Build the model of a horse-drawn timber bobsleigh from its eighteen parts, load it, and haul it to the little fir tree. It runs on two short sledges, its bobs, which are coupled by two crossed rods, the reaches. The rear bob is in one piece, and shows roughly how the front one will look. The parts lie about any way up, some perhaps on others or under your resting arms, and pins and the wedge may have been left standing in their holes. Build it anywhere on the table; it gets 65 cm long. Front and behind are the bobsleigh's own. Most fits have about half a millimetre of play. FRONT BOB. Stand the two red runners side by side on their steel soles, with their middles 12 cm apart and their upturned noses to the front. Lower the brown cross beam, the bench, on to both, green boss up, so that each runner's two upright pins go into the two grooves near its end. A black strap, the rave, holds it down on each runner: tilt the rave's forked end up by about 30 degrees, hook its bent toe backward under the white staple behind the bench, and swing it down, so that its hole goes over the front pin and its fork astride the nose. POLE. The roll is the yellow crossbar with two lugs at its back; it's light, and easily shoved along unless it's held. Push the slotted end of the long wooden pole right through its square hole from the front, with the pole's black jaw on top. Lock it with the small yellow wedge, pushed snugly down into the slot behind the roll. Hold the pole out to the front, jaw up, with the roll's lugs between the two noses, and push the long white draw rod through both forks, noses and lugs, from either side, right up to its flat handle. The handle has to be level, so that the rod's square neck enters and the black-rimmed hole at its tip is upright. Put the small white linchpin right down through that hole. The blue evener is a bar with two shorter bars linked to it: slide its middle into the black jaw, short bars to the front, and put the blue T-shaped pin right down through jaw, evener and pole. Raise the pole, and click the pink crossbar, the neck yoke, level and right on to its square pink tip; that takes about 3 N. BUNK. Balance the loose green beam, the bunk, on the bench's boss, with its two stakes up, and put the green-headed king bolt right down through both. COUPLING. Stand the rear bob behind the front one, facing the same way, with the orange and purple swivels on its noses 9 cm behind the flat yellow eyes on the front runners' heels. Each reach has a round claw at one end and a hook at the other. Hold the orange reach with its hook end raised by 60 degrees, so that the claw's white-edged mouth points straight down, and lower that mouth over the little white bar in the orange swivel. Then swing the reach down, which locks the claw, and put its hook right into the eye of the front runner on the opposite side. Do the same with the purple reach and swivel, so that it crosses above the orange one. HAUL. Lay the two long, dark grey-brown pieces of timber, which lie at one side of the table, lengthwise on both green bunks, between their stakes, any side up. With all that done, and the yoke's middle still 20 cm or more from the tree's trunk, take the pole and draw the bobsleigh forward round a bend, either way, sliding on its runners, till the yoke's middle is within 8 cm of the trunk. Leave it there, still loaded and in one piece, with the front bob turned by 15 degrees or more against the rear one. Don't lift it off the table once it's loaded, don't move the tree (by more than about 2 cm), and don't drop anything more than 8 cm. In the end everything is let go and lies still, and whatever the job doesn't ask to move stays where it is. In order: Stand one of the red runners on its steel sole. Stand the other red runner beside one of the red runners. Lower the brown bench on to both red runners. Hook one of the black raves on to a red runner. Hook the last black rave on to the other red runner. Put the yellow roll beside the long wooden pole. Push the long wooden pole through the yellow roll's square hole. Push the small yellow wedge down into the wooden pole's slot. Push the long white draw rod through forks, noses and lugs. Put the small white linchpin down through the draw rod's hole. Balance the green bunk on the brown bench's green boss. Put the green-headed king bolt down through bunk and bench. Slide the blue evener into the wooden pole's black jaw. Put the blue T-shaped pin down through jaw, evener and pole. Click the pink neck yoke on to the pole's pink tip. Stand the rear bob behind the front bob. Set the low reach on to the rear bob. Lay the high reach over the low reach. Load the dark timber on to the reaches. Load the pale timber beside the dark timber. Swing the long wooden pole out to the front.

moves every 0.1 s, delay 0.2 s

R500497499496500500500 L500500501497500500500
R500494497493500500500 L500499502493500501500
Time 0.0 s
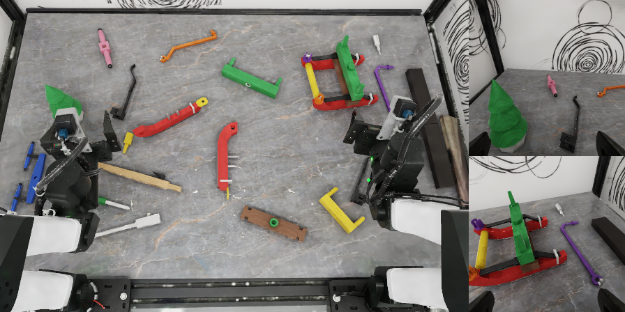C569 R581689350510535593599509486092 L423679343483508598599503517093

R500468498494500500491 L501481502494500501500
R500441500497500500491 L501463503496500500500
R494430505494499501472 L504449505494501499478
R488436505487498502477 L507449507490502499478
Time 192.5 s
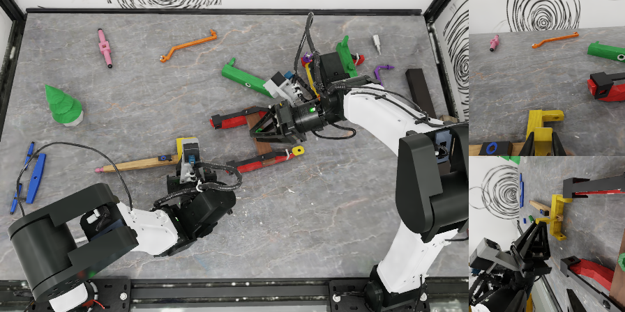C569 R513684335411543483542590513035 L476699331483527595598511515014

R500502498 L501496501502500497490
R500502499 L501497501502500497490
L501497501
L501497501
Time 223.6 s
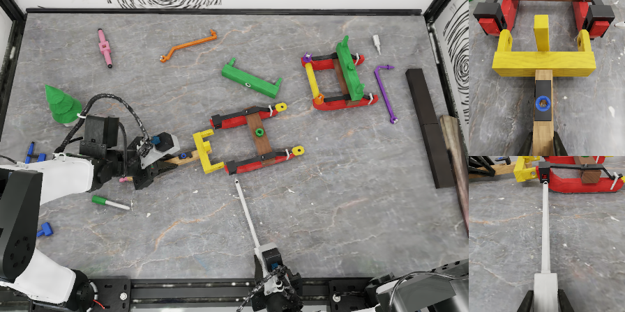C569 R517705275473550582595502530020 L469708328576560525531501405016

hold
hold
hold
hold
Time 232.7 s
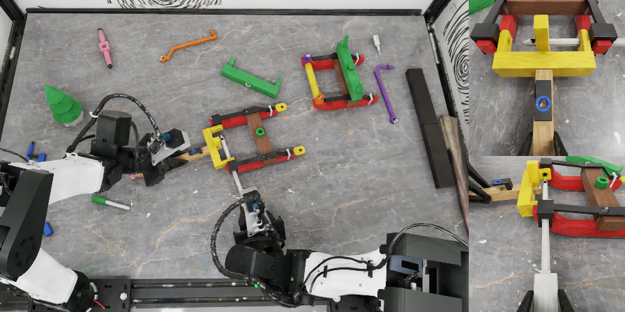C569 R509704302473552581595498532020 L474707330577558527532502405016

R490499512
R491499512
R491498512500500503500
R491498512500500503500
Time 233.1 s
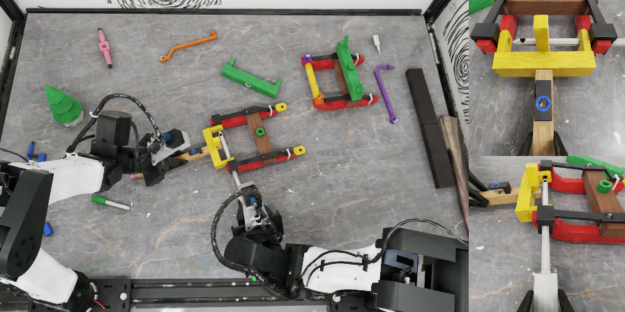C569 R508704305473552581595498532020 L474707330577558527532502405016

R490498512501500503500
R490499512
R490498513
R490497513501501503500
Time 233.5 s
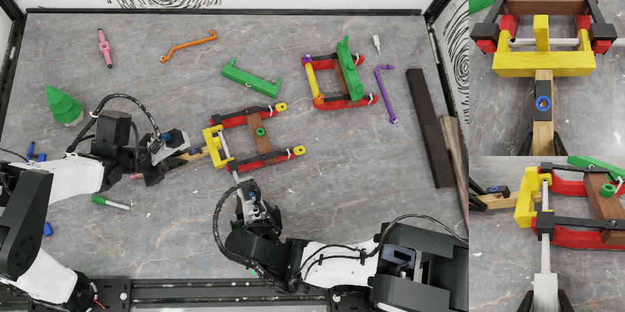C569 R508704307473552581594499533020 L474707330577558527532502405016

R490497513501501503500
R490498513501501503500
R490497514501501503500
R490497514501501503500
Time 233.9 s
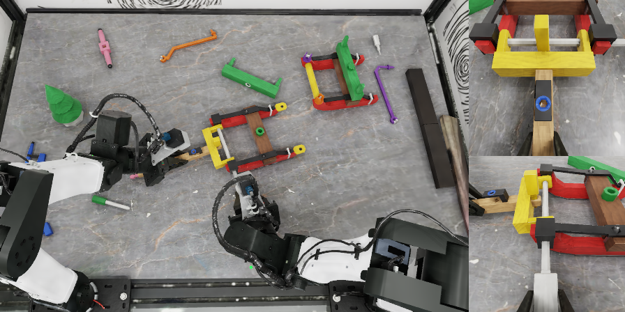C569 R507705310473552581594498533020 L474707330577558527532502405016

R490497514501501503500
R491497514501501503500
R491497514501501503500
R491497515501501503500
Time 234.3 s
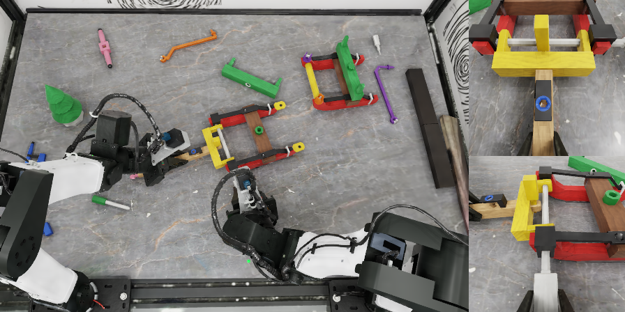C569 R506705312473552581594498533020 L474707330577558527532502405016

R491498515501502503500
R492498512501502503500
R493498509501501503500
R495498506501501503500
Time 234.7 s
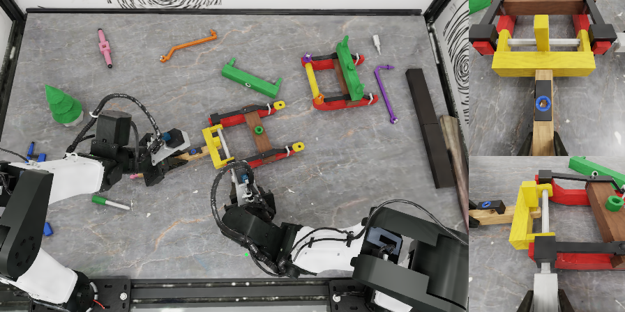C569 R505705315473553581595498533020 L474707330576558527532502405016

R495498506501501503500
R495498505501501503500
R495498505501501503500
R495498505501501503500
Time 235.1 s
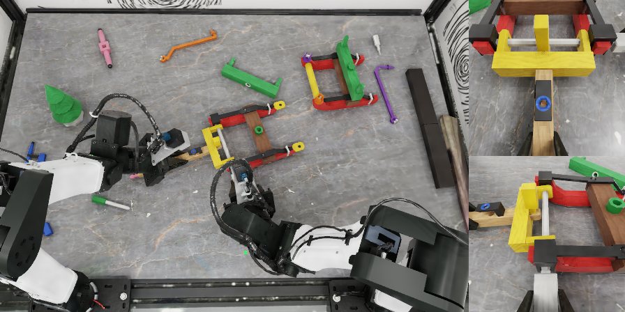C569 R505705316473552581595498533020 L474707330576558527532502405016

R496498504501501503500
R497497502
R497497501
R498497501
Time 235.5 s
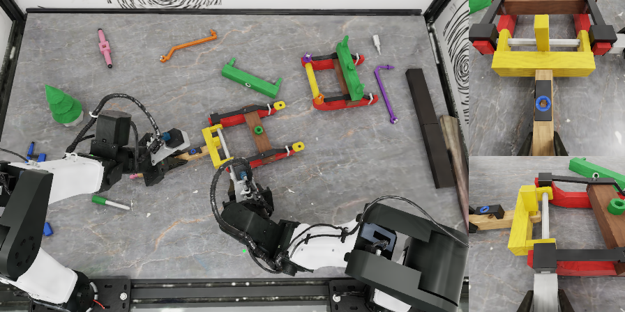C569 R504705317473552581595499532020 L474707330576558527532502405016

R498497501
R498497501
R498497501
R498497501
R498498501
R499498500
R499498500
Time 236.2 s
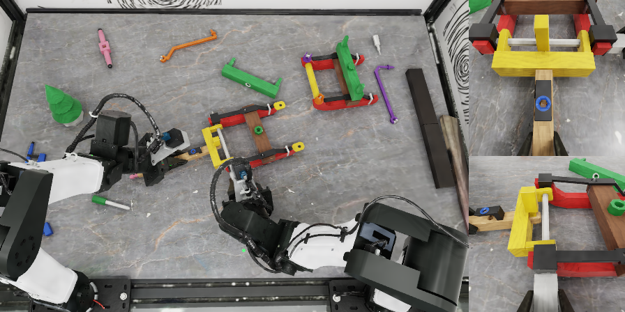C569 R504705317473552581595500532020 L474707330576558527532502405016

R499498500
R499498500
R499498500
R499498500
hold
R499499502
R498499503
R498499504
R498499505
R498499505
R498499505
R498499504
R498499504
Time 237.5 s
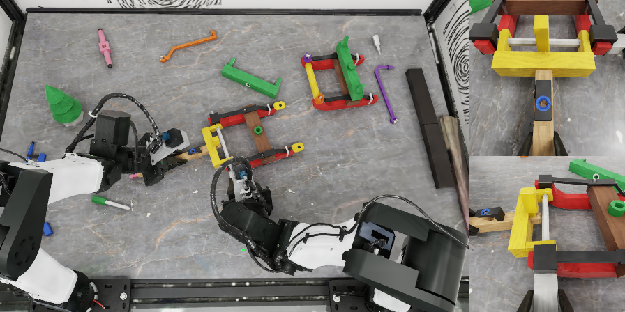C569 R503705317473551581595500532020 L474707331576558528533502406016

R498499504
R498499504
R499499504 L502500499
R499499502 L502501498
R499499502 L502501497
R499499502 L502501497
R499499502 L502501497
R499499503 L502501497
R498499503 L502501497
R498499503 L502501497
R498499503 L502501497
R498499503 L502501497
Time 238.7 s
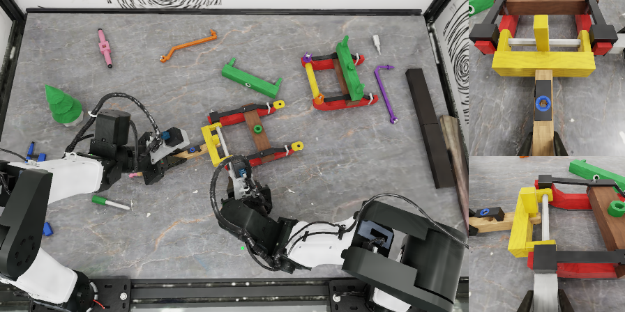C569 R503705318473551581595500532020 L474707331576559529533503406016

R498499503 L502501496
R498499502 L502500496
R498499502 L502501496
R498499502 L502500496
R498499502 L502500496
R498499502 L502501496
R498499503 L502500496
R498499503 L502500496
R498499504 L502500496
R498498504 L502501496
R498498504 L502501496
R498499503 L502500496498502498500
R498499503 L502500495498502498500
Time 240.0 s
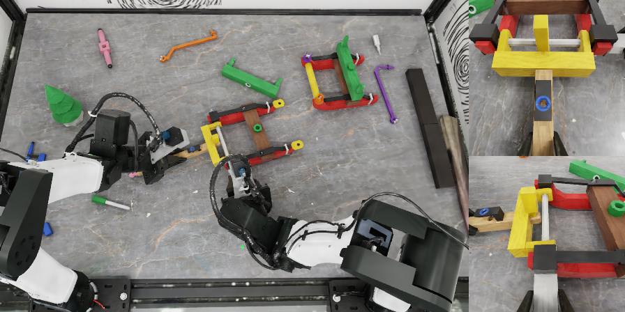C569 R503705319473551581595500532020 L474707332576559529534504406016

R498498503 L502501495498502498500
R498498502 L502500495498502498500
R498498502 L502500495498502498500
R498499502 L502500494498502498500
R498498502 L502500495498502498500
R498498502500500501514 L502500495498502498514
R498499502500500501512 L502500494498502498512
R498500500500499500507 L500501497499501500507
R502508493498498497500 L495503503500498502500
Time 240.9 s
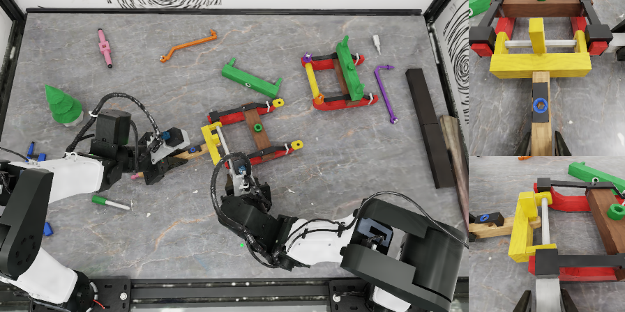C569 R503703320473550582595501531029 L475707330578557527531502405024

R503509492498498496500 L494503504500497502500
R503509493498498496500 L494503504500497502500
R504509494498499496500 L495503503500497502500
R504509494498499496500 L496503503500498502500
R508502487497499494500 L491495501498496504500
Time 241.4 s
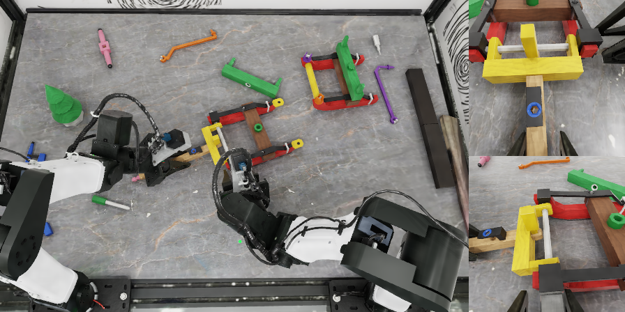C569 R502702321473549583595503530032 L476707329579556525530501404028

R513495480497499493500 L486487500497495505500
R510478481497498496500 L479472500496493507500
R506462487497499500500 L475459503496491508500
R508465519495502501500 L460447508495483511500
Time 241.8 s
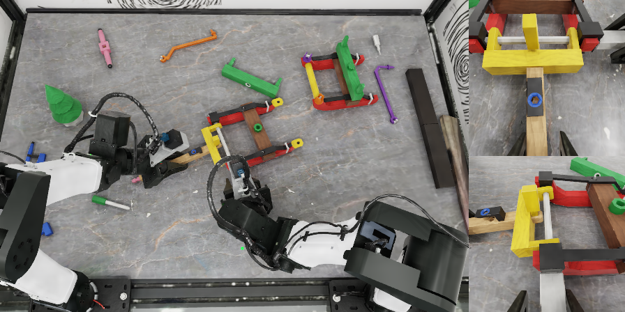C569 R504704317473553580594497533032 L473706328577559524532497405028

R510476546491504499500 L446443508492475514500
R517484567489504498495 L435444496488470516500
R522488572488502498495 L432446484485467517500
R527489569489498499495 L435450469484468516500
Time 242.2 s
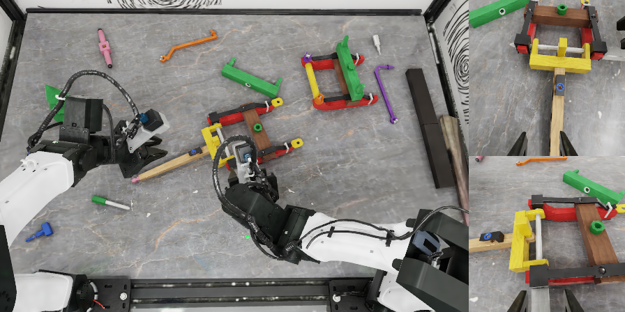C569 R507694324476556579596501529031 L461689331567566535547498412028

R531488568489497501500 L438453459485468515500
R538484566491496503500 L448461455487472512500
R542480564493495505500 L456466455489475511500
R548479559496495506500 L468476463491481508500
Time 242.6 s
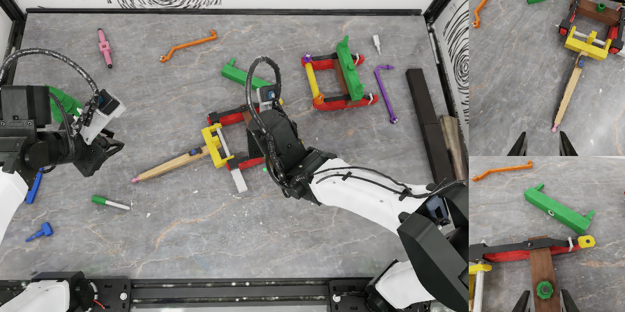C569 R519690349482564574598503520026 L443671325546577545572499430028

R551479556497494506500 L475480471494485507500
R555479552499494507500 L483488483497490505500
R558478550501494507500 L489491491499493504500
R562480546503494507500 L492492498501495504500
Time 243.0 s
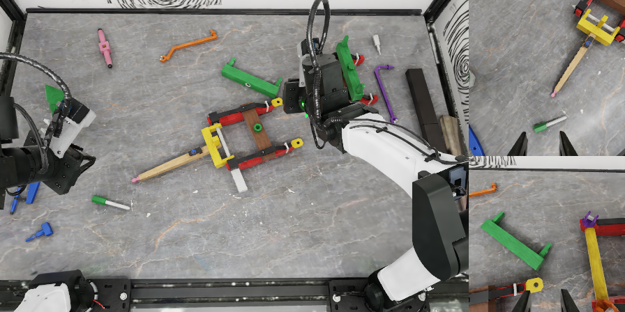C569 R539686370482567572598510516026 L434664314533583545582498443028

R564482544504493508500 L493491501502496503500
R565488542506492508500 L494490503503496503500
R567492541507492508500 L494489503504496503500
R563504539508492508500 L495490503504497503500
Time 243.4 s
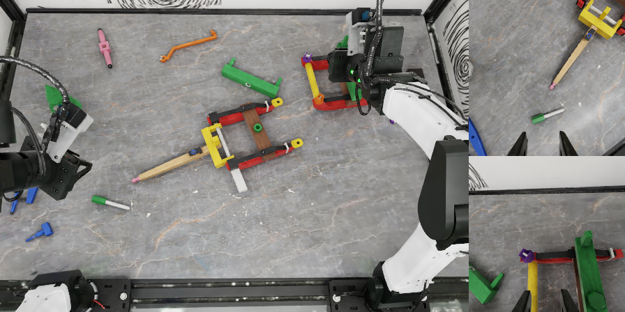C569 R564683386479566572598516513026 L433665312531585543584497445028

R560513538509491508500 L497493502503498502500
R555524534510491508500 L499497502
R554529531511491508500
R547525526511493506500
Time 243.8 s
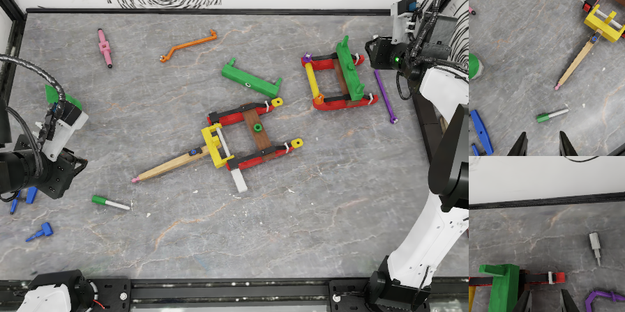C569 R588691398474563574596524513026 L432662312528584546585501448028

R540518524511494505500
R516504526511494503500
R497494530511493501500
R490486523510494500500
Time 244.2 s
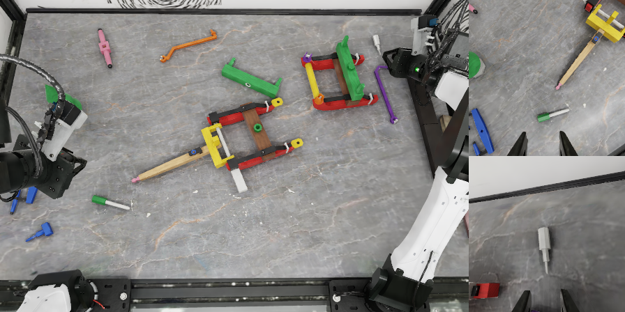C569 R605708403469560574594531514026 L432662312527584547586501448028

R490489515507494500500
R493488508505495501500
R498486507505497501500
R499486507505497500500
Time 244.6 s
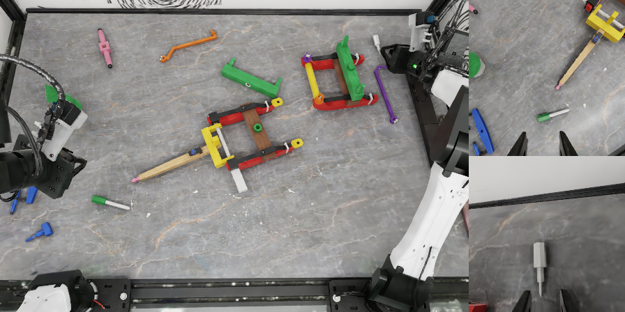C569 R603709408467556576594530518026 L432662312527584547586501448028

R500487506505497500500
R500488505505497500500
R500492503503498500500
R499496502
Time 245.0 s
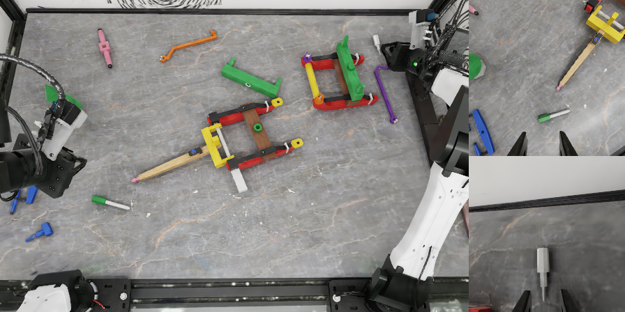C569 R603707410466554577593530520026 L432662313527584547586501448028

R500498501
hold
hold
R500502499
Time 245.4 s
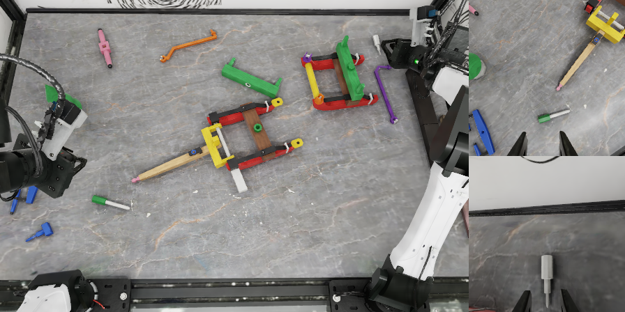C569 R603705411465552577593529523026 L432662313527584547586501448028

R500502499
R500502499
R500502499
R500502499
R500502499
R500502499
R501502499
R501502499
R500502499
R500502499
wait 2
R498506505499500504500
R495510512499499507500
R493512518499499508500
R490511521500499507500
R488505518500499505500
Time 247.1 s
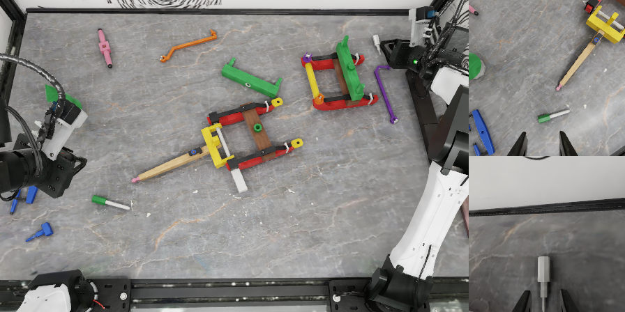C569 R603708412464552577592531522026 L432662313527584547586501448028

R486500517501499504500
R487500510500499503500
R492500505
R496500502
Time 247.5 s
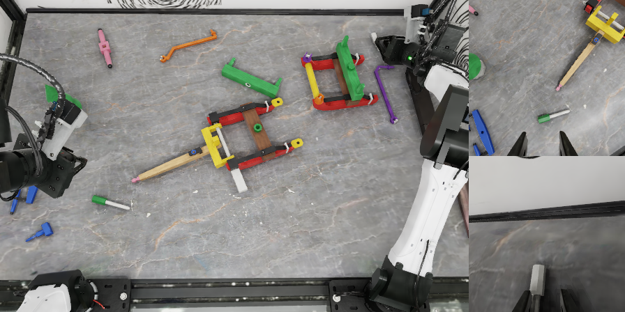C569 R601711418462550577591534523026 L432662313527584547585501448028

R497500501
R497500501
R497500501
R497500501
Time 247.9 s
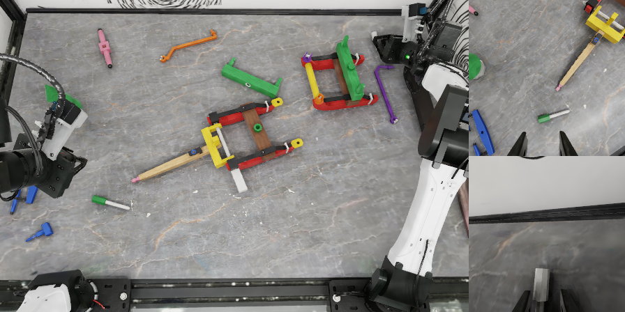C569 R600711418461550577591534523026 L432662313527584547585501448028

R497500501
R497500500
R498500500500499500481
R498500500500499500481
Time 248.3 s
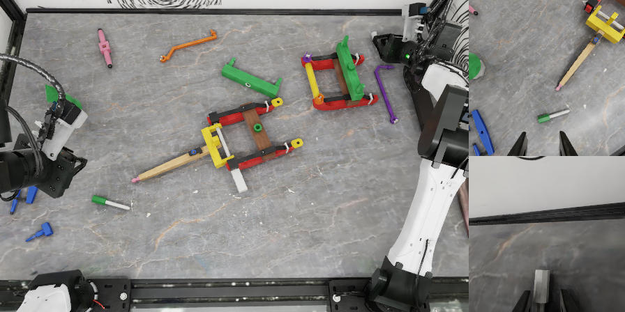C569 R600711419461550577591535523026 L432662313527584547585501448028

R500500500500500500491
R502501500500501500495
R502501500500501500495
R502501500500501499495
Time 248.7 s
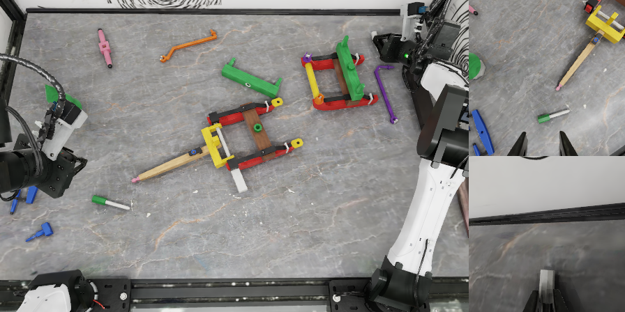C569 R599710419460550577590536523012 L432662313527584547585501448028

R502500500
R502501500
R502501500
R502501500
R502501500
R502501500
R502501500
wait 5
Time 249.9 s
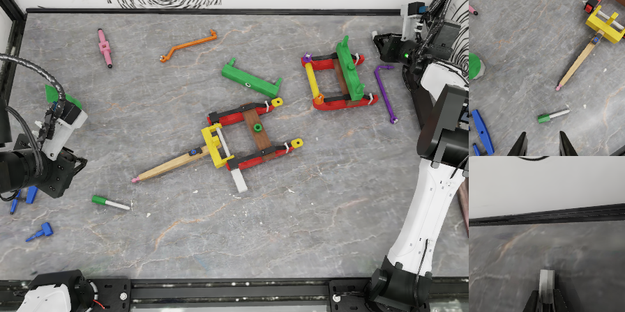C569 R599710419461550577591536523012 L432662313527584547585501448028

R497492496498499502490
R495482493496498503490
R489467474490495507490
R483452455485493512490
R474439435482490517490
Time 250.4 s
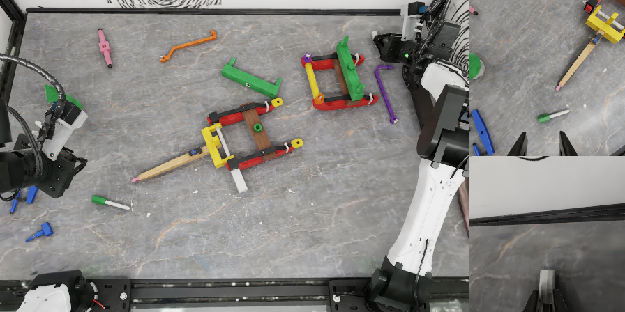C569 R599710418461551577590536522012 L432662313527584547585501448028

R470426428484489520490
R468422425487489521490
R465427422488488522490
R456439421489486521490
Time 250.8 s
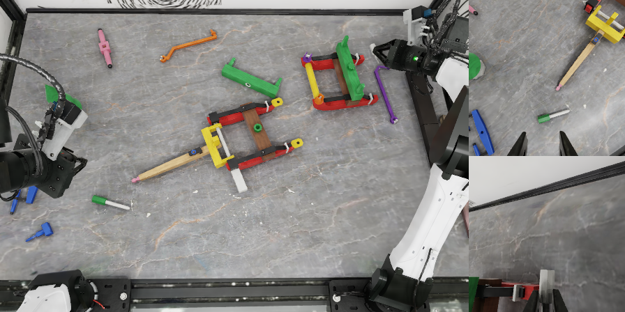C569 R593700401450560563583552517012 L432662313527584547585501448028

R449448422490484520490
R443458427495482516490
R441464431499481513490
R434473434505476509490
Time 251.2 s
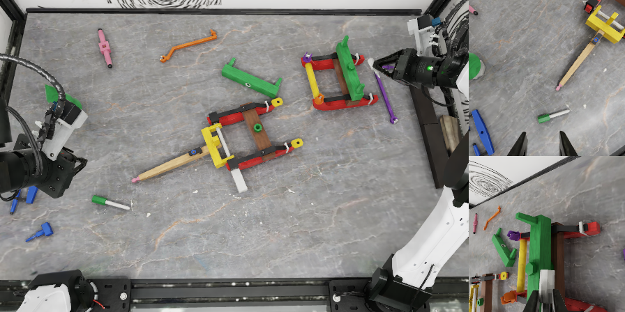C569 R584686379436559549573567515012 L432662313527584547585501448028

R429479436510473507490
R426490437515469504490
R427499438519467502490
R431506441525465500490
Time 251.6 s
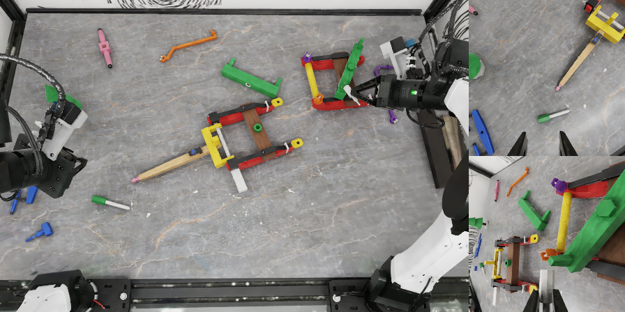C569 R566684359424556534565570529012 L432662313527584547585501448028

R435510443529464499490
R441512442533463500490
R445514442534462501490
R453514439534463502490
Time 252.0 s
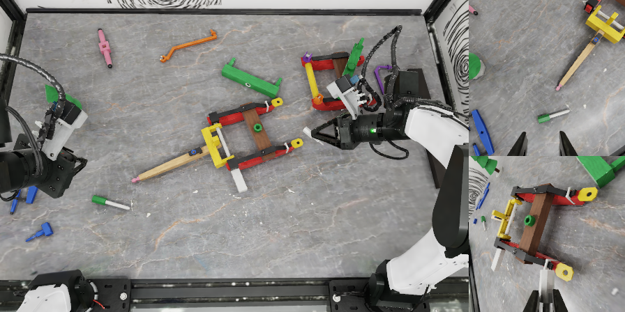C569 R544693337418556513552562559012 L432662313527584547585501448028

R457515436533463503490
R467513441530468505490
R474511449527472505490
R485511469519481505490
